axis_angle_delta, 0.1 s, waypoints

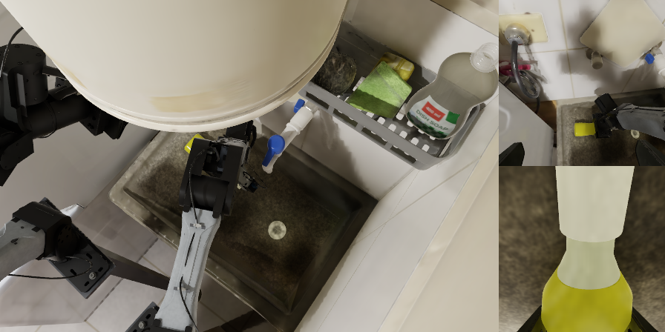R 388 131 -43, -4 37 -93, -100 -7 2, 61. L 274 195 483, 83 -2 -55, -2 -100 -1, 92. Camera 143 -201 1124, 24 21 -95, 66 -75 0

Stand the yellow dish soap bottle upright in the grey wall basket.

right rotation: 0.07 -1.00 -0.05 0.7; gripper: 5.1
left position: 0.0 0.0 0.0; gripper: 9.2
